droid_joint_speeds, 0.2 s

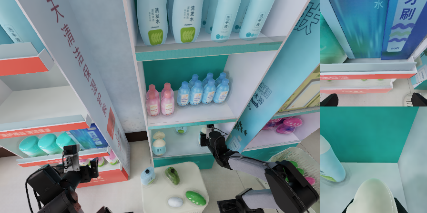R joints 21 79 30 23 19 8, 377 -232 120, 90 0 -43, 0 -100 1, 42. L joints 40 39 67 -67 32 24, 190 367 309, 84 1 -55, 1 -100 -1, 92. Camera -76 63 884, 68 -4 -73, -10 -99 -3

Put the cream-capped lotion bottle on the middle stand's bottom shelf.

[0.00, 0.00, 0.00, 0.03, 0.01, 0.01, 1.00, 0.00, 0.00, 0.00, 0.00, 0.00, 0.00, 0.00]
